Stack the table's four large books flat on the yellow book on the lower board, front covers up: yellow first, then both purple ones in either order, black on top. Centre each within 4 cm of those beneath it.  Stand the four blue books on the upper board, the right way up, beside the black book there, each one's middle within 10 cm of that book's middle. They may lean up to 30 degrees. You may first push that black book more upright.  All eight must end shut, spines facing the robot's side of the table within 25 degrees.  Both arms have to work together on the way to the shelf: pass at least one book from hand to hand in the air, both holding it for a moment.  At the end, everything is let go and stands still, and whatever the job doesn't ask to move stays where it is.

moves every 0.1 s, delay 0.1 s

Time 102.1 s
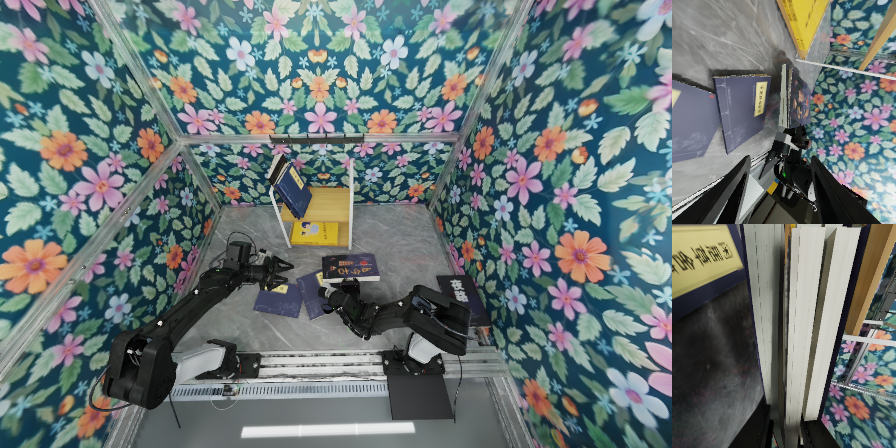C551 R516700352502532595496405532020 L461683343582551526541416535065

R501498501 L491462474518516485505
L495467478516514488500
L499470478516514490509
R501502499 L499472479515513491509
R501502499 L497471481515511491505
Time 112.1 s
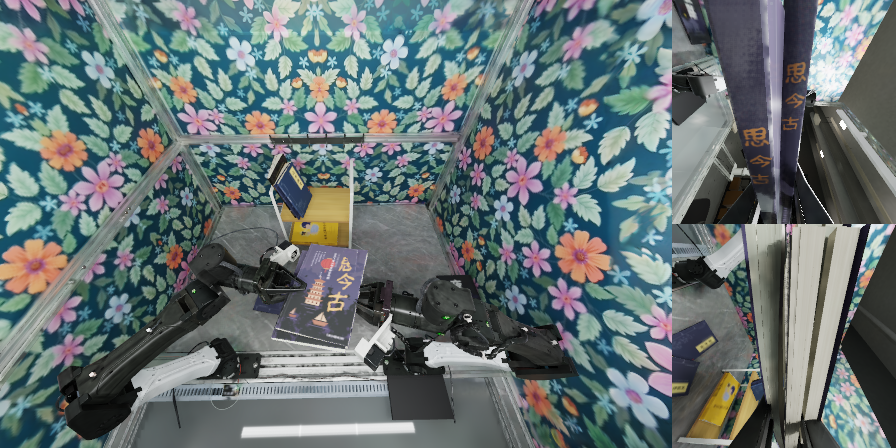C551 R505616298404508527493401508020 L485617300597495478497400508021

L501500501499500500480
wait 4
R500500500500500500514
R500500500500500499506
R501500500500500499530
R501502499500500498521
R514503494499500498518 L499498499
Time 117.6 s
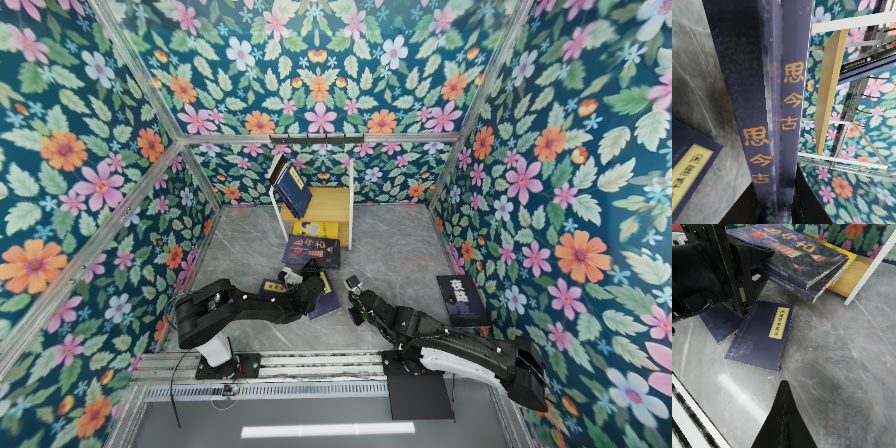C551 R514694326453565560580503560000 L481689361503522597503402522021

R514528492490502492500 L499502500
R514526491491501492500 L500504499
R514525491492501491500 L500504499
R514525491492501491500 L500503499
R515525491492501491500 L500503499
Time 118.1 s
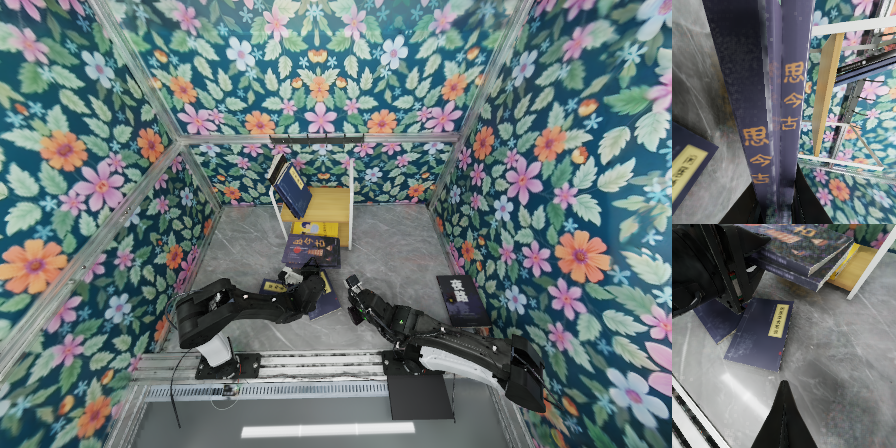C551 R514696326453566559581506558000 L481689361502521598502402521021

R514522491493501492500 L500503499
R513518492494501492500 L500503499
R509512494496500494500 L500502499
R506508496497500496500 L500502499
R503504498
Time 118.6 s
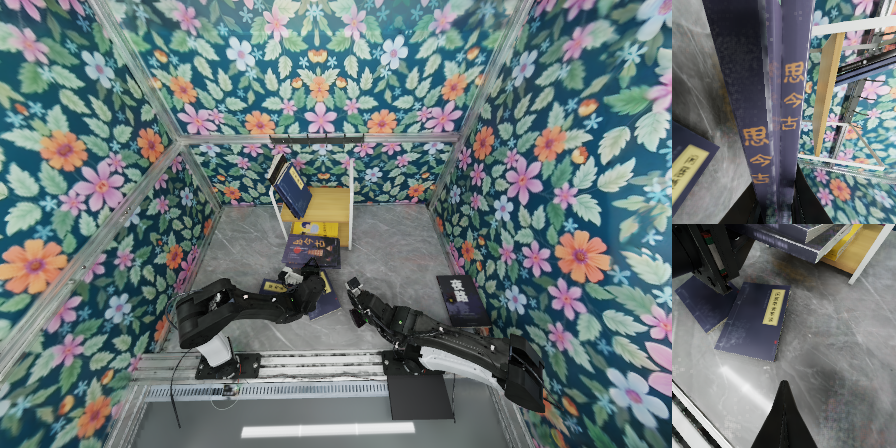C551 R516700324457571556582504557000 L481689361502521598503402521021

R502502499
hold
hold
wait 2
L500502515
L500504530
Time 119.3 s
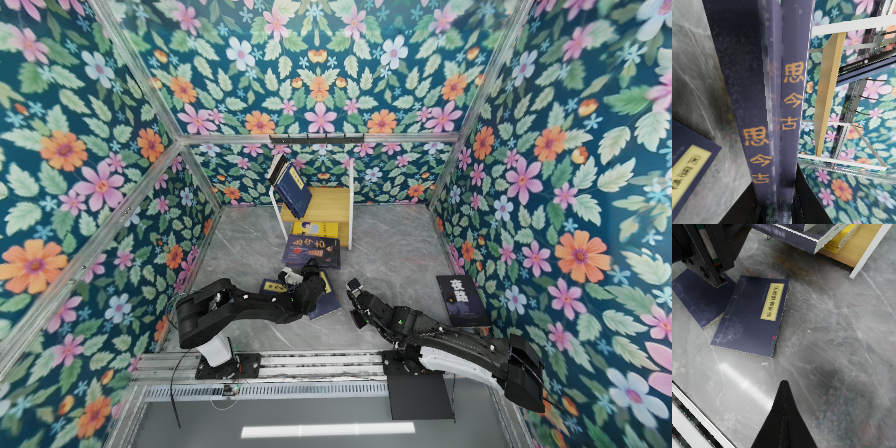C551 R518702324459573554582503557000 L481689361502522598503403522021

L502505536
R488507495501495500500 L502502544501499499490
R478514489501491500500 L505498545
R473517487501489500500 L507495542502501497490
R468515486502488502500 L506495544502501497490
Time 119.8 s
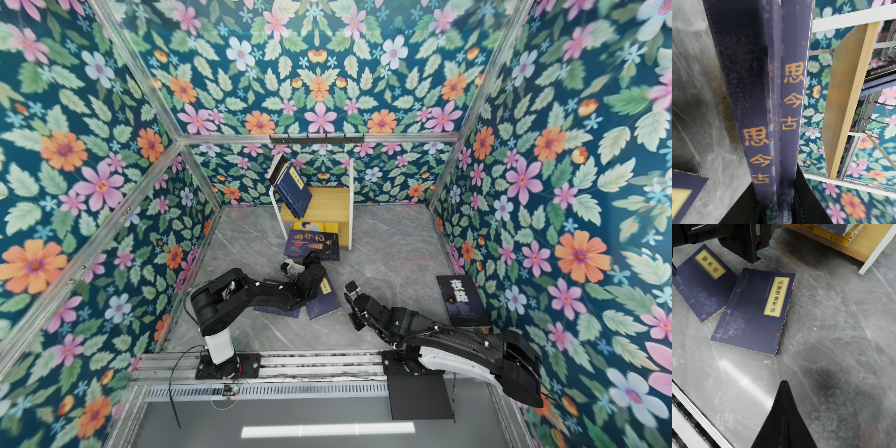C551 R515706321459575551579502561000 L480694374500525597504403525021

R464512488503488505500 L505496545502501498490
R464508489503489506500 L505497542502501498490
R462509488503488506500 L503499543
R460509486503487506500 L503500544
R462509486503487506500 L504500542502501499490
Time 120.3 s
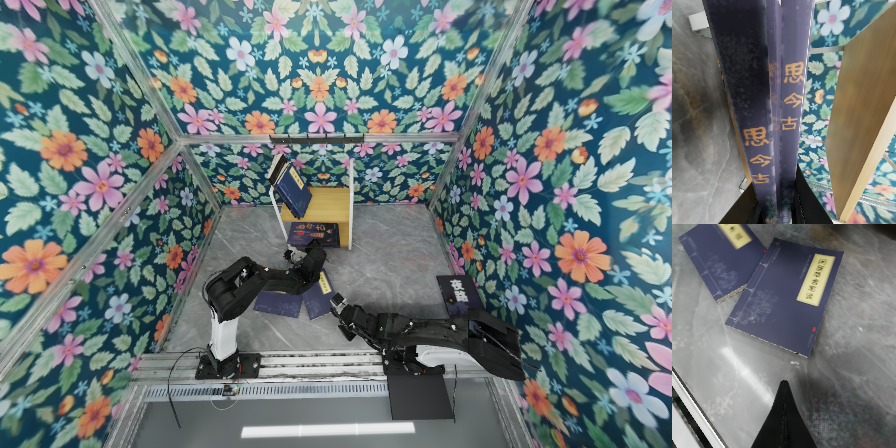C551 R506716316454577544570501572000 L481696389498526597502403526021

R472502491503491506500 L503503535
R481494497503494506500 L503505527
R487490500503496506500 L503509523
R491493499502497504500 L502512522
R494495499502497502500 L500511519496502501514
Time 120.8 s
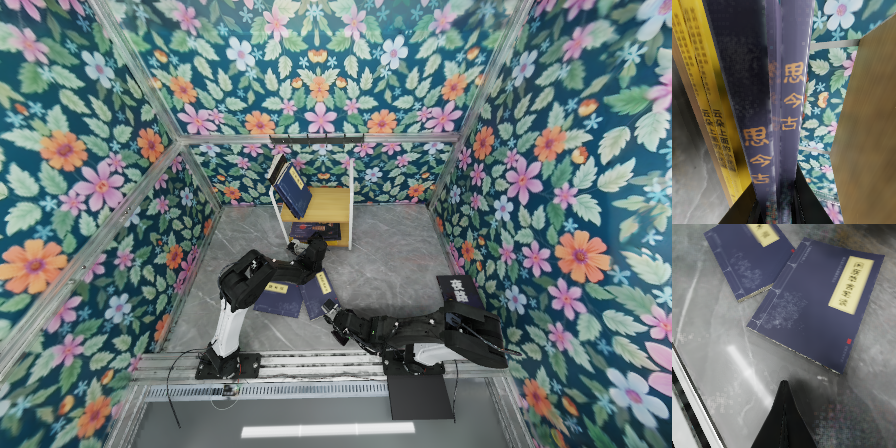C551 R499718313448575540564503577000 L482699400498525597500403525021

R495496499502498502500 L498509515490502502507
R496497499 L497509512484502503532
R497498498 L496511510481502502523
R499499499 L495512505484502502514
L494511500488502502500
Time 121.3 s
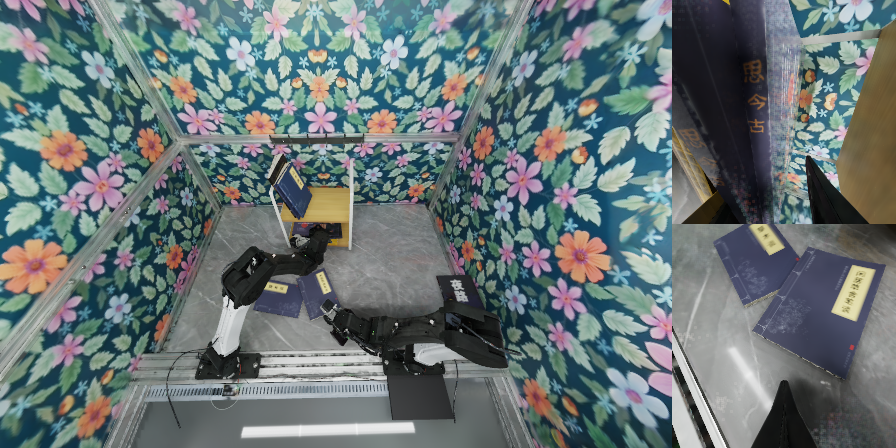C551 R497717313445573540562503578000 L483700406499533594499406533053

L495508486492503505500
L496504476494504508500
L496503465495505510500
L497503460496505512500
L497494457499504512500
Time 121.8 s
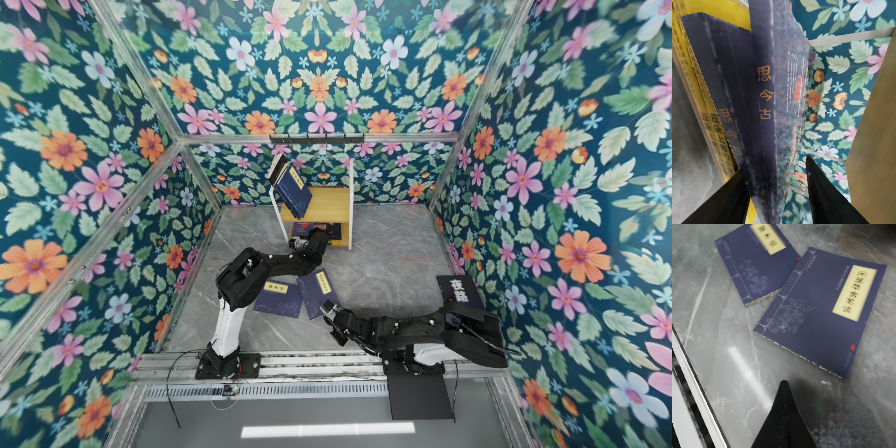C551 R497717313445573540562503578000 L482701401500539592503408539053

L495486458501503510500
L492482465503501508500
L485485466503506506500
L479494465501512506500
L475507468498519507500
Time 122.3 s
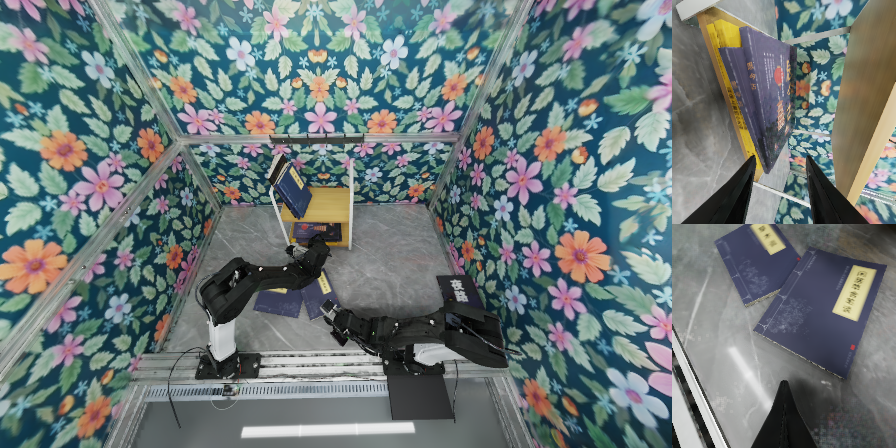C551 R497717313445573540562503578000 L482693386503533594510406533053

L481511475496525505500
L485515482495529504500
L486519483494531504500
L489521480494533504500
L492520477495534503500
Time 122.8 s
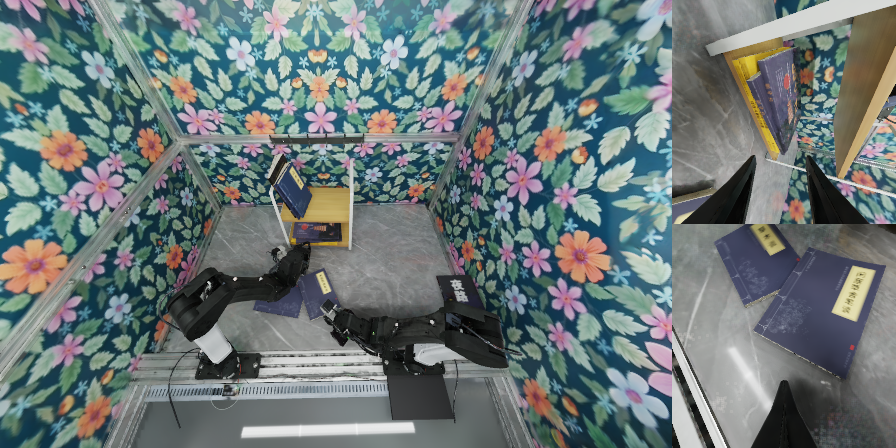C551 R498717313445573541562503578000 L473694378522535591518407532053

L493520474495535503500
L493520473495536502500
L493520471494536502500
L493519469494537502500
L494520466494538501500
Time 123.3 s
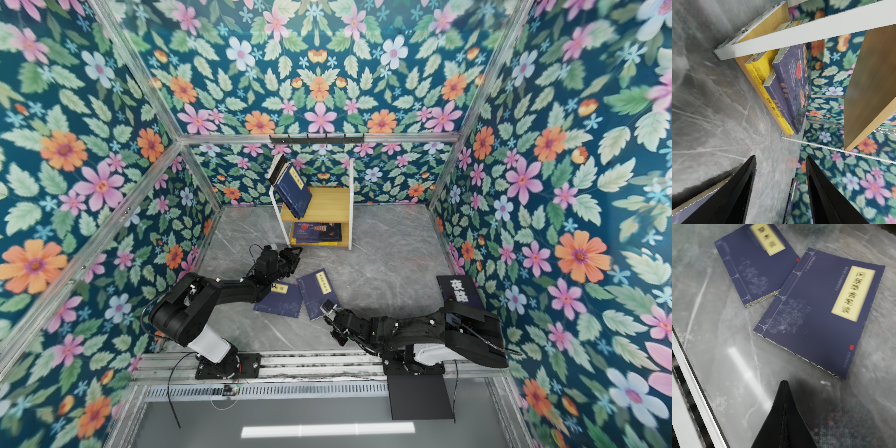C551 R498717313445573541562503578000 L464698374552539576529408527053

L493522463493538501500
L492526459492538501500
L491527457491538501500
L497523463491530501500
L498521466491528500500
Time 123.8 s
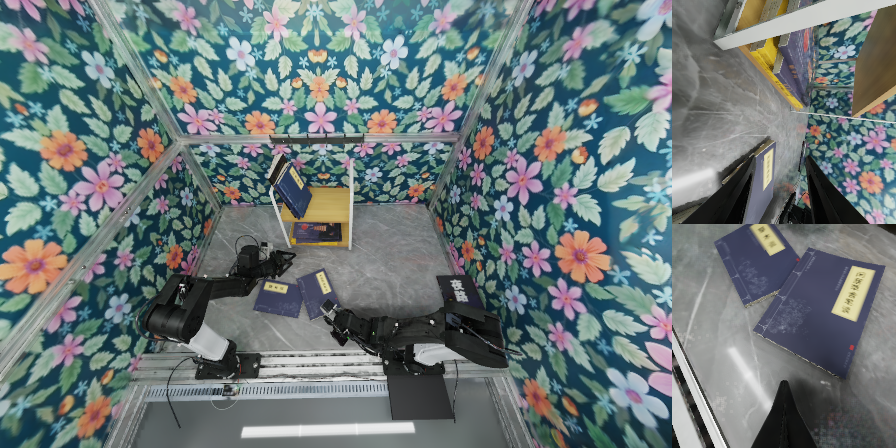C551 R498717313445573541562503578000 L458701368574541554538409517053

L498520468491526499500
L493520470491524498500
L494518473491518498500
L496516472491517497500
L497514473491516497500
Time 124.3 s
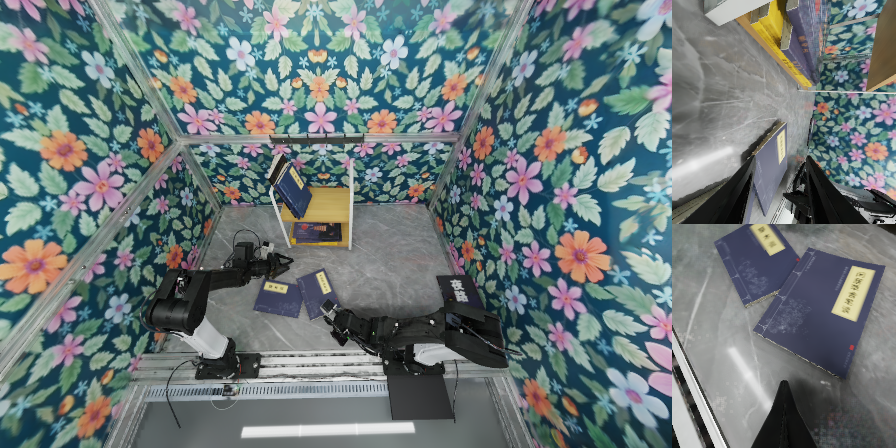C551 R498717313445573541562503578000 L456704364583543535543410509053

L495513475491515497500
L494512475490514497500
L494512474490514496500
L495511474490513496500
L497510475490510495500
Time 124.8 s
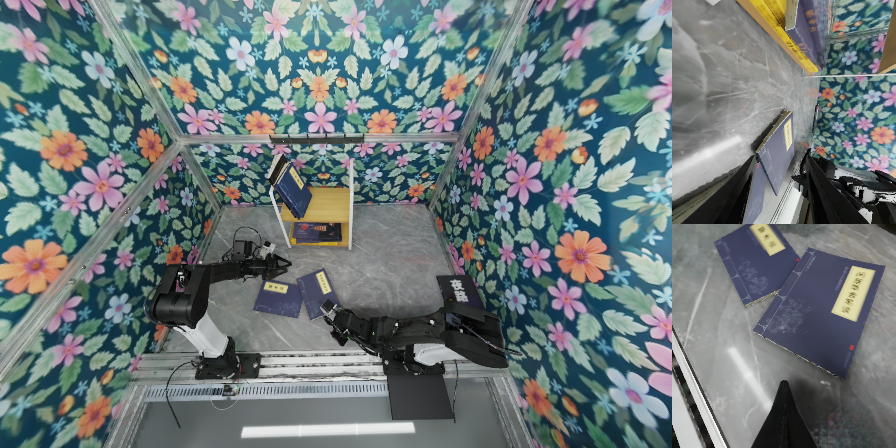C551 R498717313445573541562503578000 L454706362586545524545411505053

L500507477490507495500
L501505480491505494500
L501504483491504494500
L500503485491503494500
L500503487492502495500
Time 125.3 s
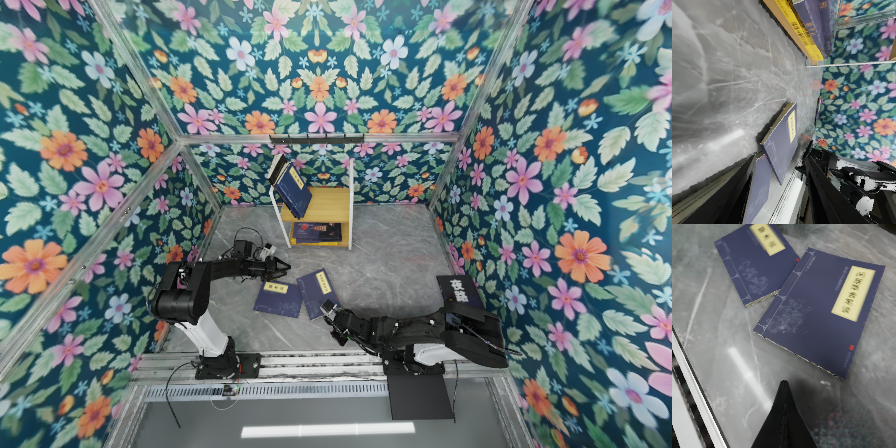C551 R498717313445573541562503578000 L453708359587546517546411504053

L501500490494501496500
L501499494496501497500
L501500496
L500501498
hold
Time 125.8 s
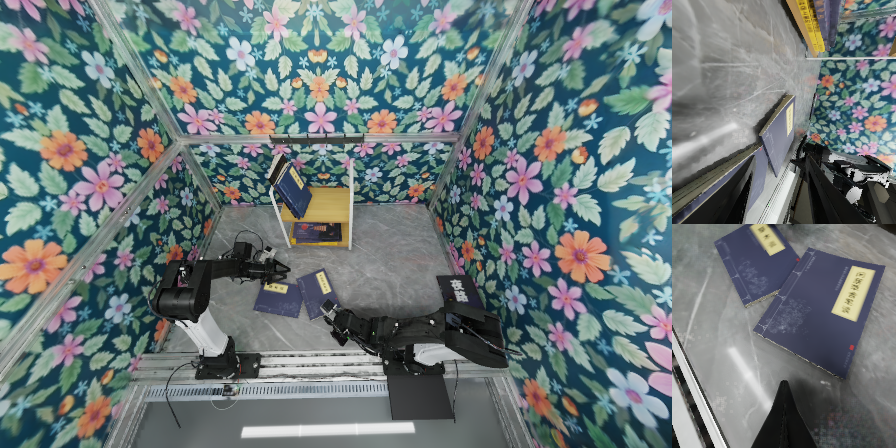C551 R498717313445573541562503578000 L453708356590542512542409509053

hold
hold
R499510503498501495500 L499501500
R497520506497502490500
R495520510496503490500
R492512513497503494500
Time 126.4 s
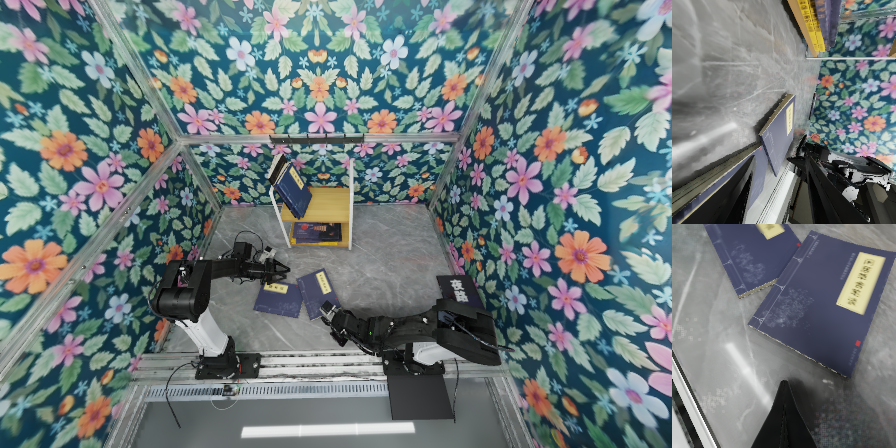C551 R498721313451578539562500578000 L453708356590542512541409509053

R490501517499504498500
R492502516499504498500
R490501516499503499500
R491501517499503499500
R491501518499503499500
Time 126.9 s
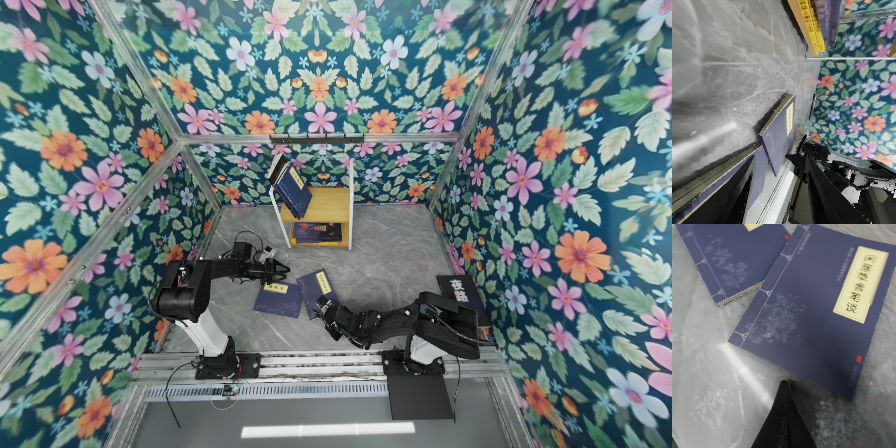C551 R495723318455579541567499574000 L453708356590542512541409509053

R490501518499502499500
R490501517499502499500
R490501517499502500500
R490501518499502500500
R489501518
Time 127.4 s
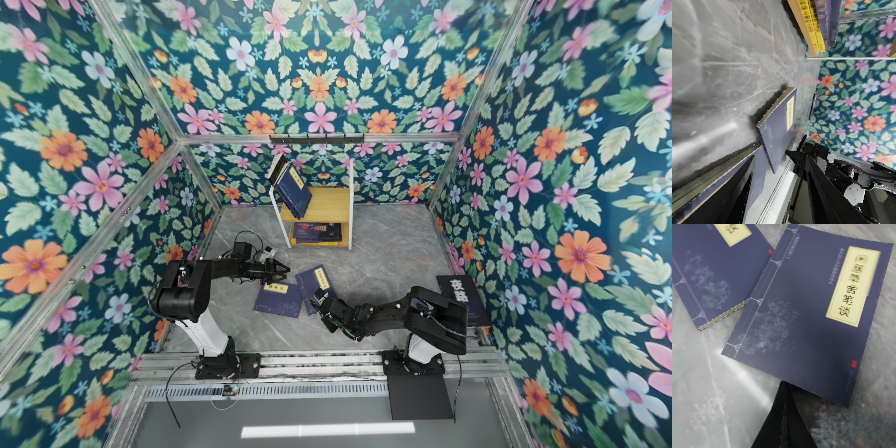C551 R493723325458580544571498571000 L453708356590542512541409509053

R488501519499502500500
R488501519
R488502519499501500500
R489502520499501500500
R489501520499501500500
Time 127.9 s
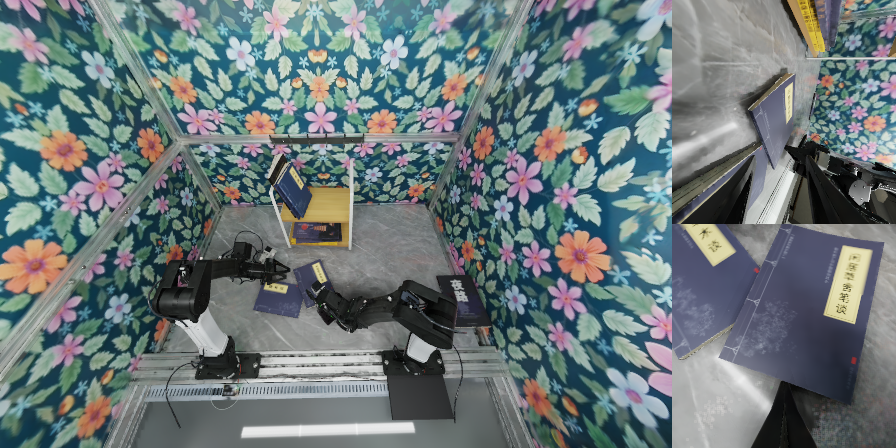C551 R490723331460580545573498568000 L453708356590542512541409509053

R489502520499501500500
R491502514
R493502508
R498497498499498501500
R500491491500497502500
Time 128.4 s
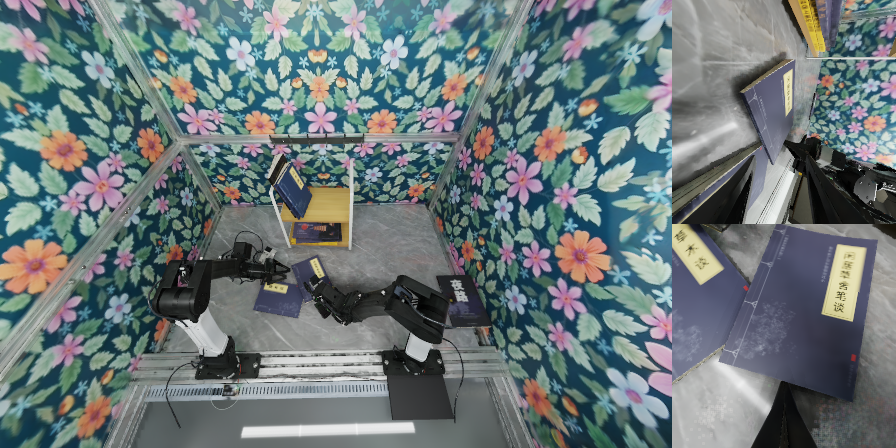C551 R488723336461580546575498566000 L453708356590542512541409509053

R503477497501499504500
R507465505502502507500
R504472507501502506500
R507488519498505502500
R512503529495508498500
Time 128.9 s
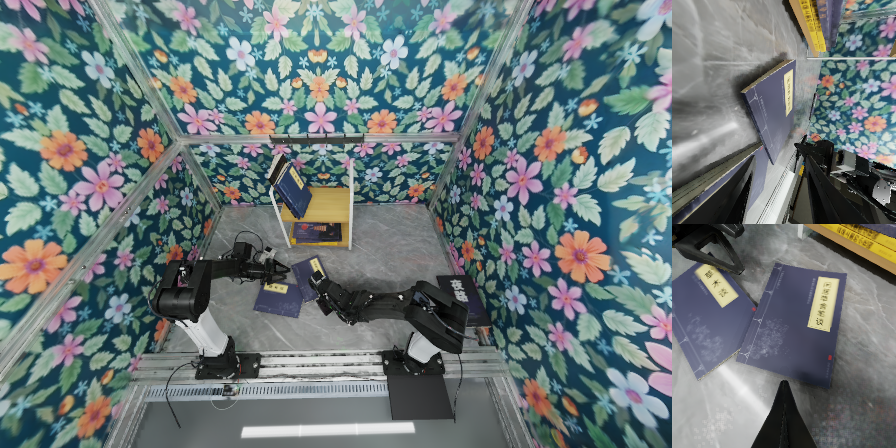C551 R489713337457575550576501565000 L453708356590543512542410509053

R512506535494510497500
R510505539495510498500
R508506537495509498500
R508506535495509498500
R504505524495506499500
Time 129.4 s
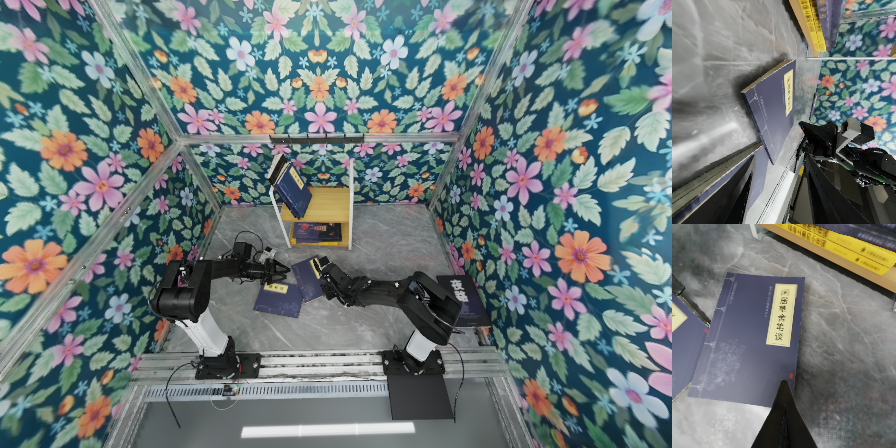C551 R495714350466578552584501554000 L453708356590543512542410509053

R503504520496505499500
R503505517496504500500
R503505519496504500500
R503505517496504500500
R501504515496503500500
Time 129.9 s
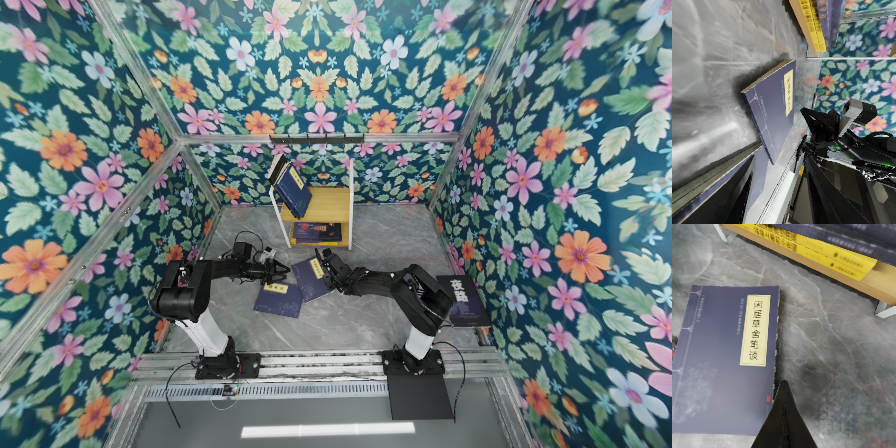C551 R498715359473581553589500546000 L453708356590543512542410509053

R500504512497503500500
R500504512497503500500
R501504511497503501500
R501504512497503501500
R501503511497503501500
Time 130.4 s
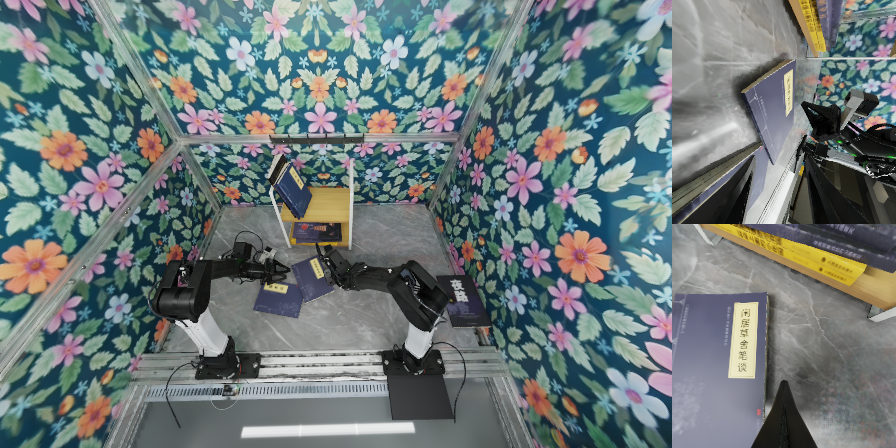C551 R499716363476582552590499543000 L453708356590543512542410509053

R499503508497502501500
R497503506
R497503504
R497504504
R497503504
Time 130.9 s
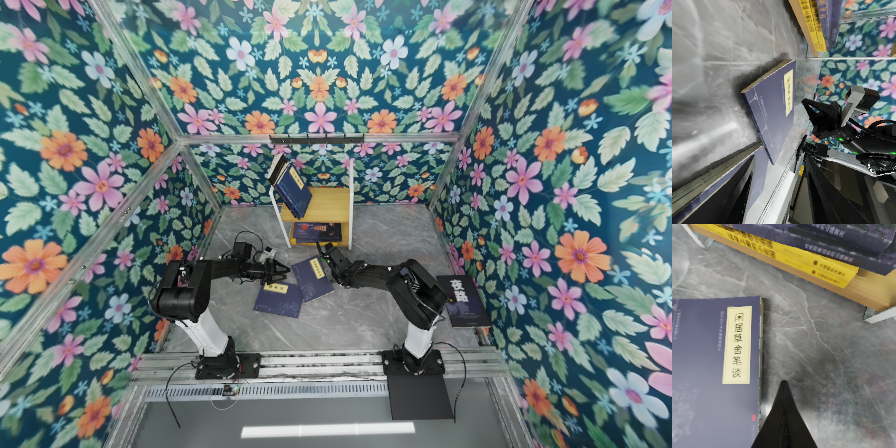C551 R500716365477582552591499541000 L453708356590543512542410509053

R497503504
R498503503
R499501502
hold
hold
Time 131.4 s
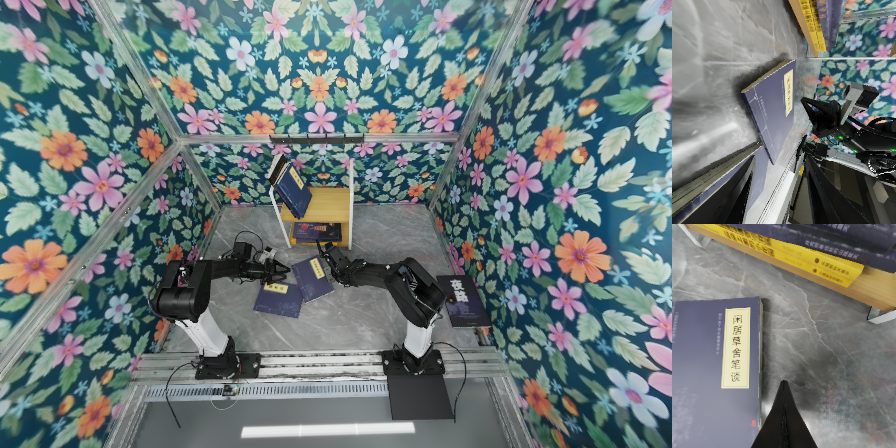C551 R499717365477583551591501541000 L453708356590543512542410509053

hold
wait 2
R498506499499499498500 L501506501501499500500
R495512498498499497500 L502512503
R493517496497498496500 L502518504500498500500
R492518495496497496500 L503520506
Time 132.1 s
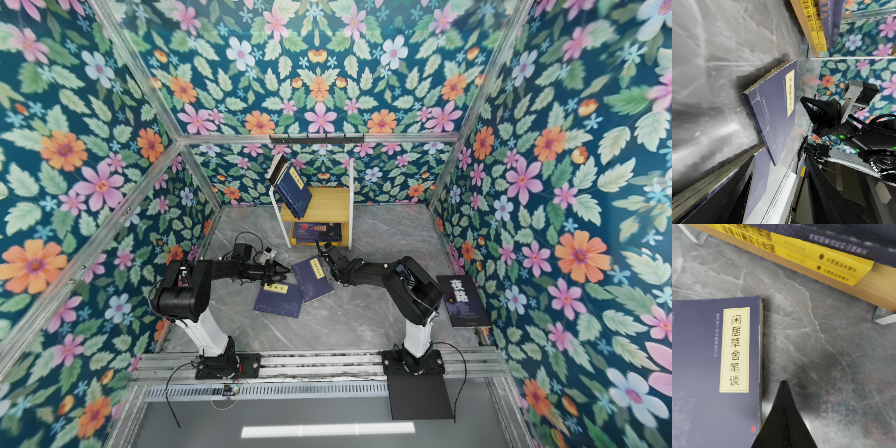C551 R498719366477584549591501541000 L453710356590542514542409508053

R493513495498498497500 L504520506499497500500
R492507495499497498500 L505519506
R492504494 L510512507
R493504495 L516506507
R490504494500497500500 L520505504
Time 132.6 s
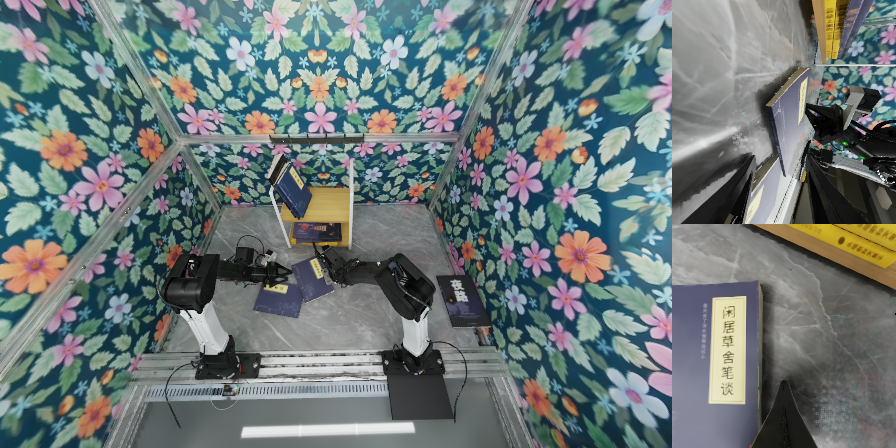C551 R497723365479586547591499542000 L453716358589542516541409509053

R487504492500496499500 L521504503
R488504492500496499500 L520503504497498500500
R492504493500497499500 L520503504497498500500
R496504494 L520502505497498500500
R498504495 L520502505
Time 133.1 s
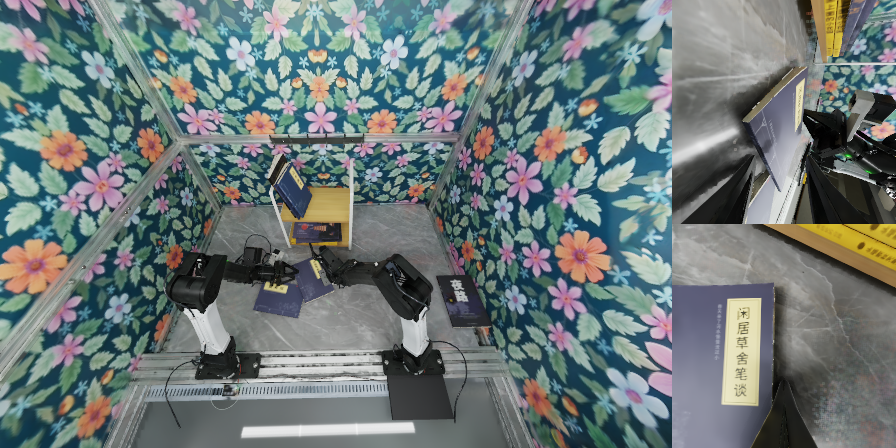C551 R494723365478586547590499544000 L460716359589542516542409508053

R498504495 L515499505499499495483
R498504495 L510496504500499490483
R507494498500501499500 L506493503502499485471
R517484502499503499500 L506487501503501481480
R531480500499505500500 L507484502504502484482
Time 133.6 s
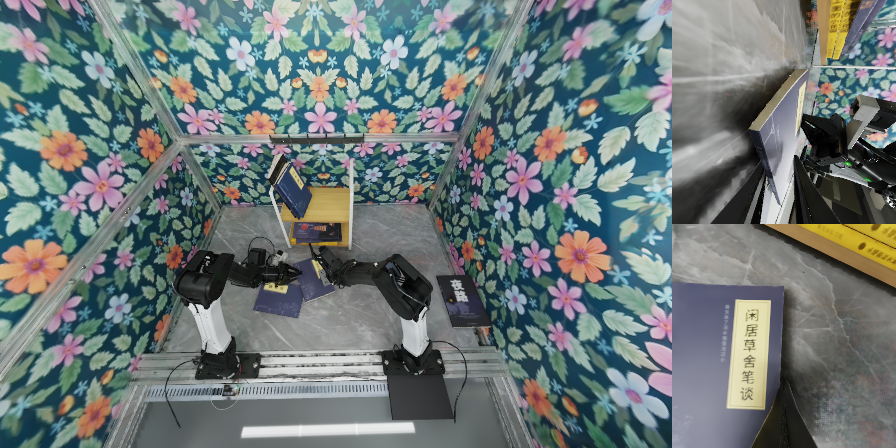C551 R494723365478586547590499544000 L464718360591539518537408511027

R542476497500506500500 L506488501502502489492
R549474496501508501500 L505493500501502494500
R538480496501506500500 L505494499501502496500
R536483494501505500500 L504495499501502497492
R539485492500504500500 L504495498500502497492
